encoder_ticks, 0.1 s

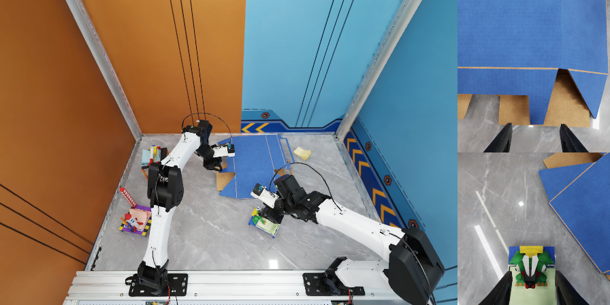R joints 37 74 47 -28 -13 -18, 235 -77 105, 30 51 -81, 87 -50 0, 48. L joints -16 135 125 -70 26 69, 461 99 92, 3 -47 -88, -100 -6 -1, 50. Camera -135 49 875, 65 1 -76, 0 -100 -1
2474,2886,2578,1731,1897,1839,48,1866,3583,3473,1254,2344,2829,50

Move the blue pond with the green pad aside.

2476,2887,2569,1733,1903,1843,47,1866,3583,3473,1254,2344,2829,51
